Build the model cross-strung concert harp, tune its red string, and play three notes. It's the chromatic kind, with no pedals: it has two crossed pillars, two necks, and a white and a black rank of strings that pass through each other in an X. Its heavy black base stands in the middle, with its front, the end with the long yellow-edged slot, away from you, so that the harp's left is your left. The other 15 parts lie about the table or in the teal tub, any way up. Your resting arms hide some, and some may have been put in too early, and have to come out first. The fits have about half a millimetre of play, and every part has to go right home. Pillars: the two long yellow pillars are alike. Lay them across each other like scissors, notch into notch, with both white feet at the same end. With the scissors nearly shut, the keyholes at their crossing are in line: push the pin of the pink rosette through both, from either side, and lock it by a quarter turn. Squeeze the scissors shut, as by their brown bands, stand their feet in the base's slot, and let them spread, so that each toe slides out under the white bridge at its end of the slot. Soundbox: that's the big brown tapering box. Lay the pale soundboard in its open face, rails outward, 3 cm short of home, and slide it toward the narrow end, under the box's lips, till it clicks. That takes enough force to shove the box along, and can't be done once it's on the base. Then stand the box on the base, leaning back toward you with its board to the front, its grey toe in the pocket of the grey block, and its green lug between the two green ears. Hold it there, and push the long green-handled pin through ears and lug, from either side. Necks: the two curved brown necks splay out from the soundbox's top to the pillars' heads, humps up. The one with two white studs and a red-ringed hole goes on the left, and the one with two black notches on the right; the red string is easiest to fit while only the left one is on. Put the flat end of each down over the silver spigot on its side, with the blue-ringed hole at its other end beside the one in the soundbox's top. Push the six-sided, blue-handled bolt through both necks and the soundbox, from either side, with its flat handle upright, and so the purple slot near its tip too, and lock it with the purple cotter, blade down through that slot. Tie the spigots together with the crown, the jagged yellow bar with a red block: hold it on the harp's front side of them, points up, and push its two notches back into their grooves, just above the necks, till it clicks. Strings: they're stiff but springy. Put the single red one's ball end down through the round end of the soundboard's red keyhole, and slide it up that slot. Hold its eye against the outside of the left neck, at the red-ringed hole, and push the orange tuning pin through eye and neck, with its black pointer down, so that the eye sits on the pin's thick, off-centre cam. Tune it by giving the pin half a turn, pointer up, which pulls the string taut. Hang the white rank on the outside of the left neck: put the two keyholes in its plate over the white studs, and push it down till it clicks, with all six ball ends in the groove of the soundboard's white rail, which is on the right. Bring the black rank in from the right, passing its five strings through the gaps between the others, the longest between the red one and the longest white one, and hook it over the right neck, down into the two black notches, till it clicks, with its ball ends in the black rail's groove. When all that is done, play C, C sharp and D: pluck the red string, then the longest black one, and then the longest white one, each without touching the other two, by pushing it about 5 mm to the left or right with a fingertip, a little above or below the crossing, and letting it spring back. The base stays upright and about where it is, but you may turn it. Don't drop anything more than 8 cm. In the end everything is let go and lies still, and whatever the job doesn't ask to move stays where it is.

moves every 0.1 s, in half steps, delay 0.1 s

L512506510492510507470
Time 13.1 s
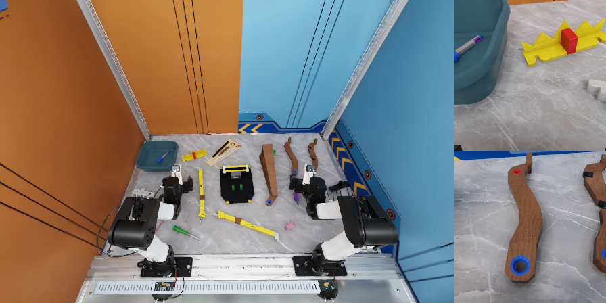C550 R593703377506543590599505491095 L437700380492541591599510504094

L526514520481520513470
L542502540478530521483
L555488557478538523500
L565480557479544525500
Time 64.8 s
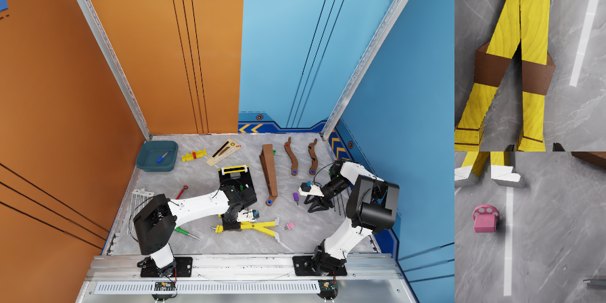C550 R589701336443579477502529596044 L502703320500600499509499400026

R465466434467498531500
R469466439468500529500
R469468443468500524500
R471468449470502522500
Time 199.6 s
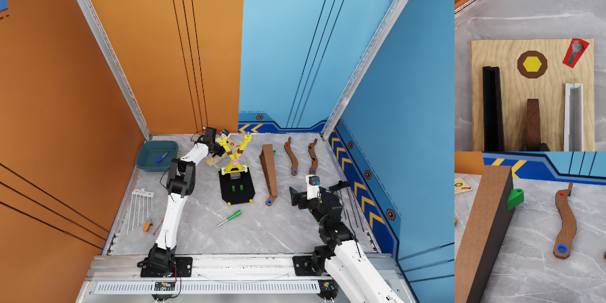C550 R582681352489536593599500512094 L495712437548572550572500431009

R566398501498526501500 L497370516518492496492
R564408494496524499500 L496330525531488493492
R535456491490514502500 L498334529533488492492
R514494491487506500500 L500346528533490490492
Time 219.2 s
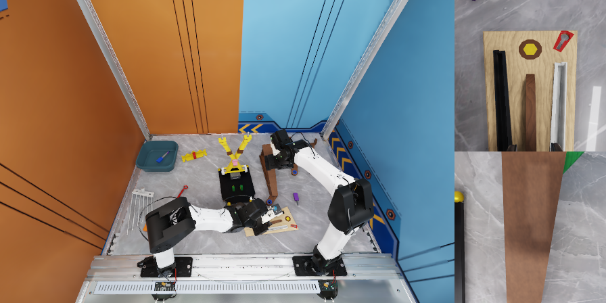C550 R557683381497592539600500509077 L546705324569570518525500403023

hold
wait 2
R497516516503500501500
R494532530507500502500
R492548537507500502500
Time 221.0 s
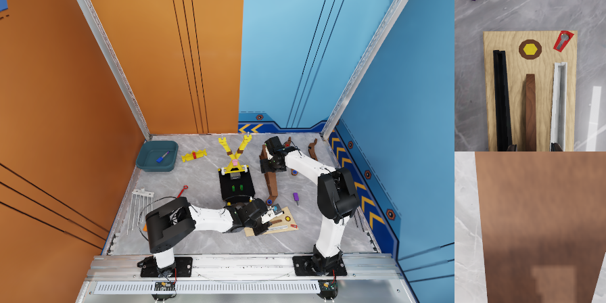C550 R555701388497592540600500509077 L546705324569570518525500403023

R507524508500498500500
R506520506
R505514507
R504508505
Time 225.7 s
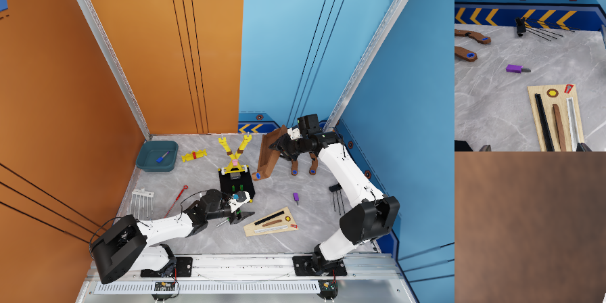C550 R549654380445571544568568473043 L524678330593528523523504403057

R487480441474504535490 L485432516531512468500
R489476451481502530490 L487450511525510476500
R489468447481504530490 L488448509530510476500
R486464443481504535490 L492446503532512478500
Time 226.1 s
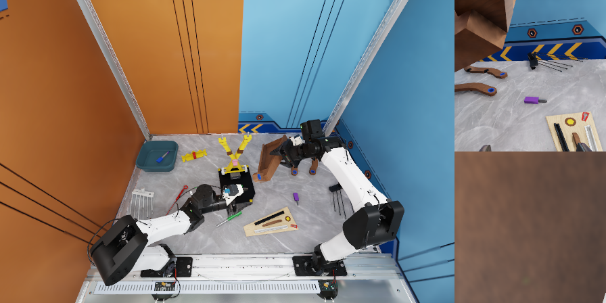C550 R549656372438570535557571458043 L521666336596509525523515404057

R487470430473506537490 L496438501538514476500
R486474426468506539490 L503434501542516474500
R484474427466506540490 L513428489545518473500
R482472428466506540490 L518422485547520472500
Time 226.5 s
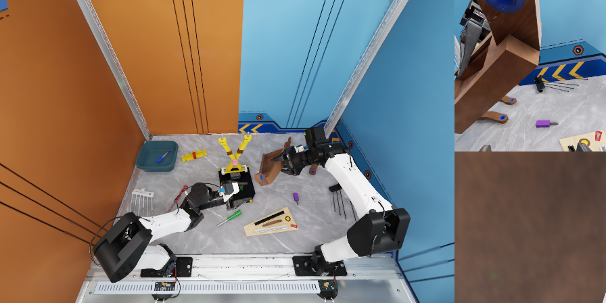C550 R549659363431567527545569444043 L520657337598495521521527406057

R485466446476504534490 L513436484537516478500
R483464449477504532490 L510444481535514479500
R485464452479504531490 L508454482532512482500
R487466452479504529490 L509462484531512485500
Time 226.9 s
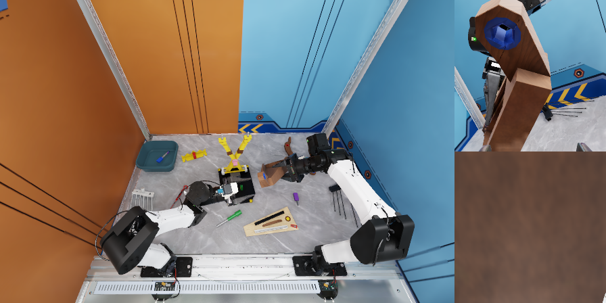C550 R549660356425562521534564431043 L522648335597481512519541411057

R488466455482502528490 L510468488527510486500
R488464462486502526490 L509476488524510489500
R488466466487500524490 L507484489518508491500
R486466469489500521490 L507488491517506494500
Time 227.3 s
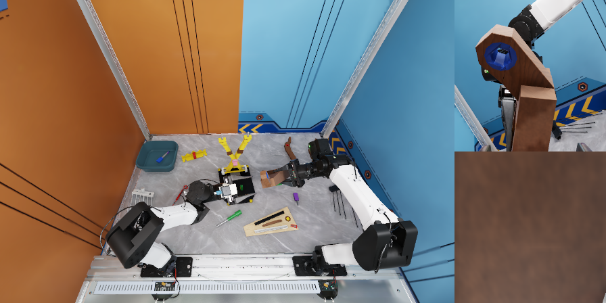C550 R549661351421559517526558423043 L523642334596473505519550415057

R487464475492498520490 L506494494511506496500
R489466474492498520490 L508498497509504497500
R490466474492500518490 L508502499508504497500
R492468473494500517490 L510506498508504497500
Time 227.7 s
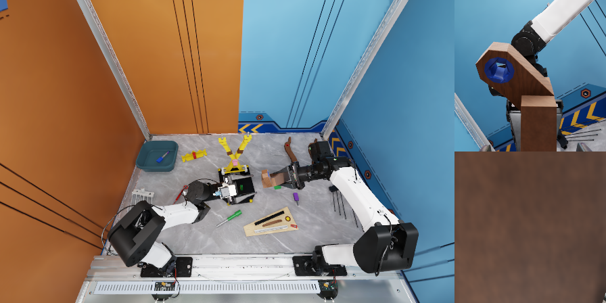C550 R549662349419556515523555420043 L523639333595469502519555418057

R491466476497498516490 L509508501506504500500
R491464482499496515490 L508508499
R489464487500496513490 L506510500
R489464487500496513490 L507512502
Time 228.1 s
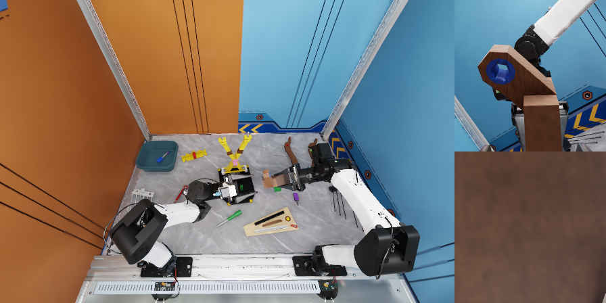C550 R549662347418555515521553418043 L523639333595468500519557420057

R489464487500496513490 L507512502
R489464487500496513490 L505510502
R490466489502496510490 L503508501
R494470494503498508490
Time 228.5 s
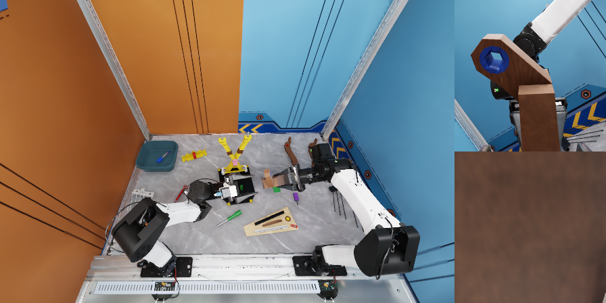C550 R548661346417553514520552417043 L524640333595469500518557420057

R496476499504498505490
R496484501
R499494503
hold
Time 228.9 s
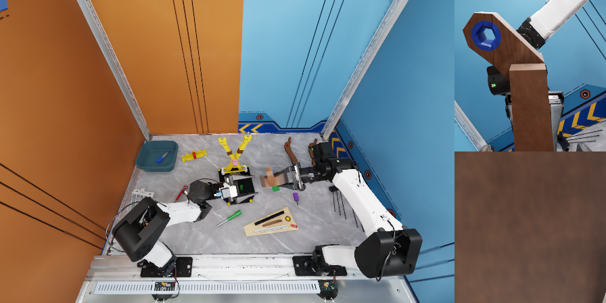C550 R548657346415550513519554418043 L524640333595469499518557420057

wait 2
L523494504497500499500
L545488507
L560482506
L560484506494498500500
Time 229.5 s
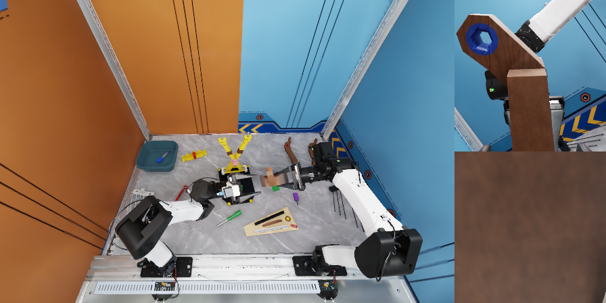C550 R547657346415550513519554418043 L528638332595468497517558420057

L540496511492496501500
L533502514492494503500
L528506513492494503500
L531500510492496503500
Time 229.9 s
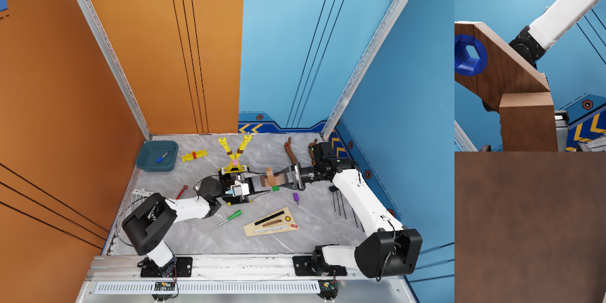C550 R547657346415550513519554418043 L534636332594467496517558420057

L531498508494496502500
L529498509494496502500
L526500508494494502500
L524502508493494505500
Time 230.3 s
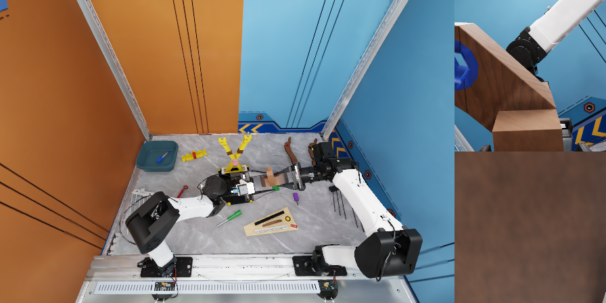C550 R547657346415550513519554418043 L538635332594466496517558420057

L522502507495496504500
L522500507494496502500
L522500507494496502500
L517502505494498502500
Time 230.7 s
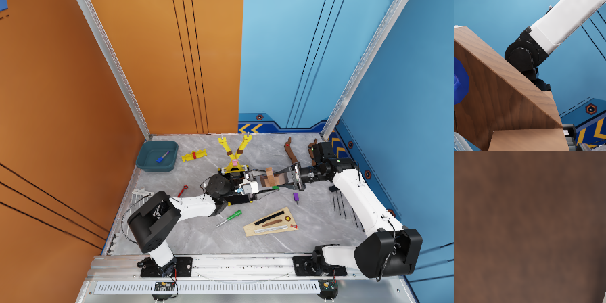C550 R547657346415550513519554418043 L541634332594466496517558420057

L510504505494496502500
L506504506495496504500
L506506506495496504500
L506506504495498504500
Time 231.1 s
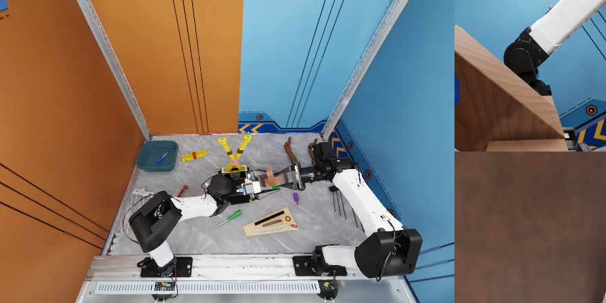C550 R547657346415550513519554418043 L542633332594466496517558420057

L506502504
L503500503
hold
hold
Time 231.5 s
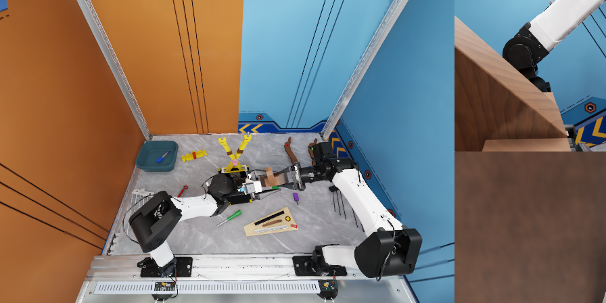C550 R547657346415550513519554418043 L543634333595468497517557419057

hold
hold
L499496498
L499496498
L499496498
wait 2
L499498498501500497460
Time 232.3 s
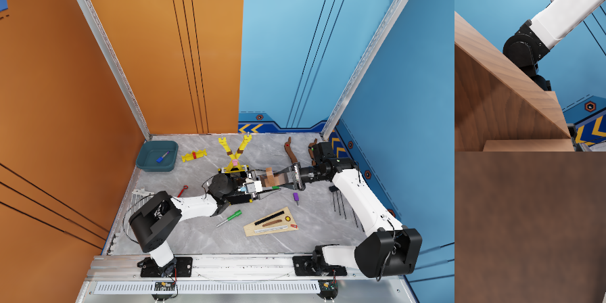C550 R548657346415551513519554418043 L543634333595468498517556419057

L499498498501500497460
L499498498501500497460
L499498498502500499468
L499498498502500499468
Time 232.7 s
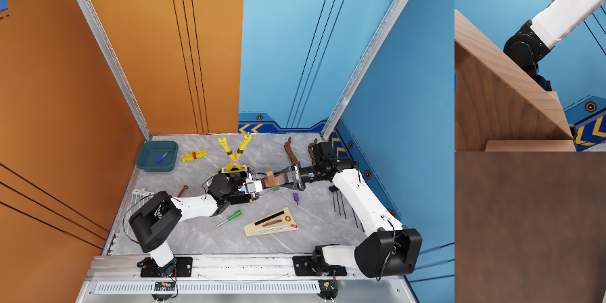C550 R548657346415551514519555418043 L543634333595468498517556419033

L499498498502500499468
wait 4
R500502500500500500515
R499500498500500500515
R499500498500500500514
hold
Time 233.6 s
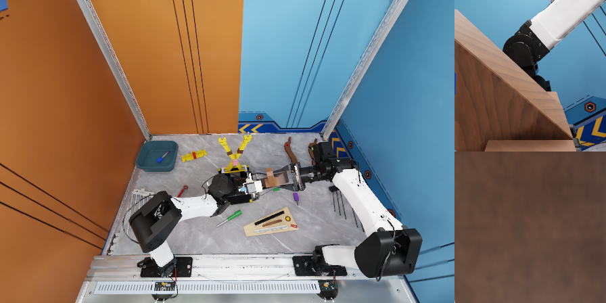C550 R548657346415551514519555419056 L543634333595468498517556419033

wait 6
R511496490498498501500
R523492481496496499500
R532484478
R535480479
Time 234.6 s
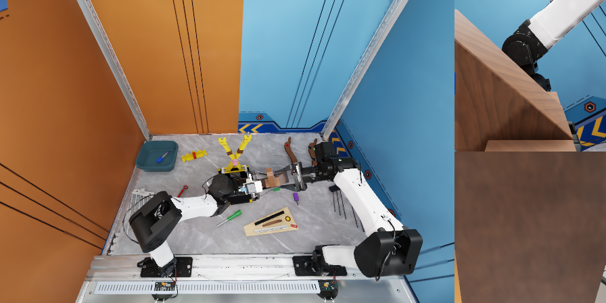C550 R550656346415551514520555419056 L543634333595468498517556419033

R533484479494496502500
R531488480492496503500
R524490483492496503500
R517492488493496505500
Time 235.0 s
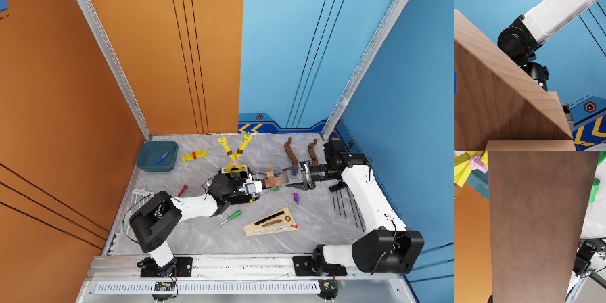C550 R556653345416552516520556420056 L543634333595468498517556419033

R512494491493498505500
R511496494493498505500
R506496494493498505500
R502498493493498505500
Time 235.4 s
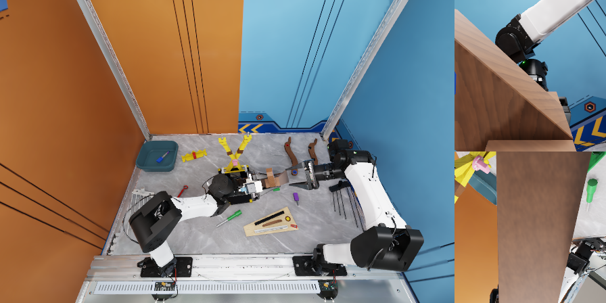C550 R558651345416552516520557420056 L543634333595468498517556419033

R499502492491498505500
R500502494491500505500
R500502494493500505500
R500502494493500505500
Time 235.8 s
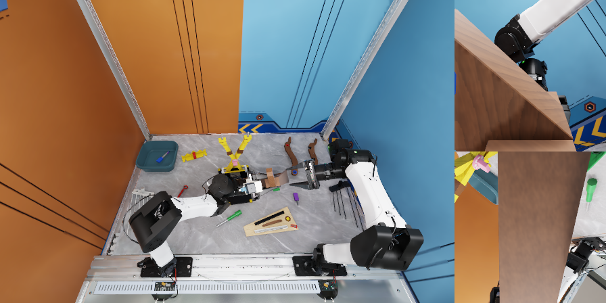C550 R558651344416551516520557420056 L543634333595468498517556419033

R498502494492498503500
R499502496494498502500
hold
hold
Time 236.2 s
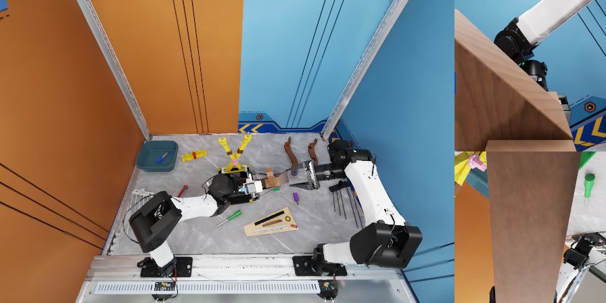C550 R558651344415551513519554418056 L543634333595468498517556419033

hold
hold
hold
hold
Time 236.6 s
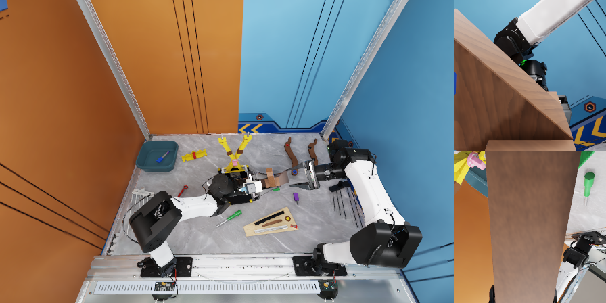C550 R558651344415551513520554418056 L543634333595468498517556419033

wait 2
R497510499508494493468 L493502505491502503490
R496518495517486488468 L488504509482502509490
R492530490525476480482 L479504512469504515490
R489540487531470474500 L468502518460504519490
